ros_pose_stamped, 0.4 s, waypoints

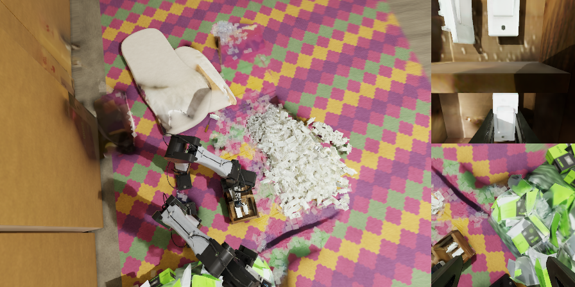R 184 -335 313, 38 -29 -88, -62 -78 -1, 92. L 225 -13 26, 0 -20 -98, -100 -5 1, 22. Camera 107 -188 1292, 6 32 -95, 98 -20 0
right_pose: {position: {x: 0.1844, y: -0.3353, z: 0.3135}, orientation: {x: 0.915, y: -0.320, z: 0.234, w: 0.077}}
right_gripper: {position: 0.0922}
left_pose: {position: {x: 0.2248, y: -0.0129, z: 0.0263}, orientation: {x: 0.720, y: -0.687, z: 0.070, w: 0.076}}
left_gripper: {position: 0.0224}

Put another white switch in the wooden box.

right_pose: {position: {x: 0.1843, y: -0.3351, z: 0.3133}, orientation: {x: 0.915, y: -0.320, z: 0.233, w: 0.077}}
left_pose: {position: {x: 0.2266, y: -0.0134, z: 0.0288}, orientation: {x: 0.719, y: -0.687, z: 0.071, w: 0.074}}
left_gripper: {position: 0.0374}
